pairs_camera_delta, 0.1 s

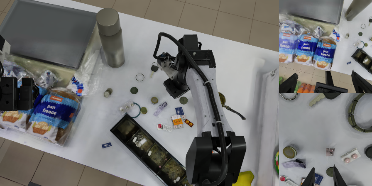R 124 -9 796, -11 28 95, 81 -53 24, 29. L -282 -5 511, 4 -6 100, 100 4 -3, 92. Camera 782, 0 -37 -93

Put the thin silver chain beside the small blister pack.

R: position x=-12 y=+1 z=-38 rotation rx=+2.5 ry=-2.0 rz=-11.9 grip=+1 | L: position x=+0 y=+0 z=+0 rotation rx=+0.0 ry=+0.0 rz=+0.1
